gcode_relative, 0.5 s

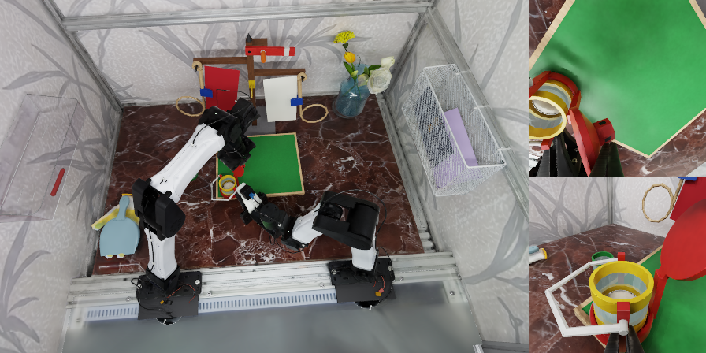R 253 75 111, 74 66 -16, 67 -75 1, 8. L 329 51 193, 13 -13 -98, 65 -74 18, 0. Camera -135 4 987, 45 -2 -89, -7 -100 -1

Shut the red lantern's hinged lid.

T1 G91 G1 X0.0 Y0.0 Z0.0 A0.0 B0.0 C0.0 S0.0
T2 G91 G1 X-31.0 Y30.5 Z8.2 A-0.8 B-0.9 C-0.3 S0.0
